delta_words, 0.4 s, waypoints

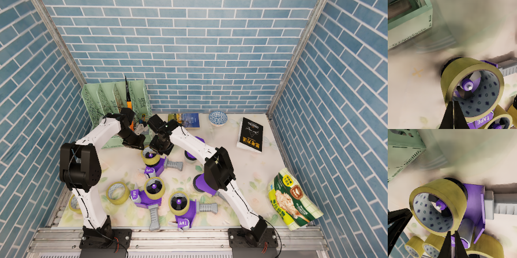R -172 765 481, -37 92 11, 86 39 -32, 5. L -259 777 512, 30 95 7, 92 -26 -30, 2. Camera 880, 1 77 64, 100 -1 0

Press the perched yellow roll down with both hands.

R left 2 cw 1 close 1 L left 1 up 10 away 3 tipaway 2 tipright 1 close 1
